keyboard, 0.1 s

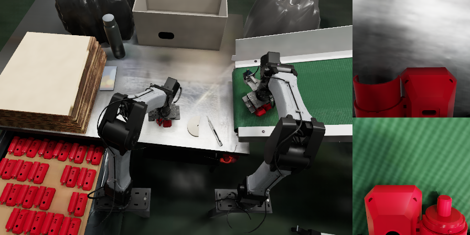R 340 732 455, 18 97 16, 89 -23 40, 88. L -49 875 465, -2 99 16, 100 1 7, 92. Camera 889, 1 88 47, 100 -1 0

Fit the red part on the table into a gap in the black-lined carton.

L> r1
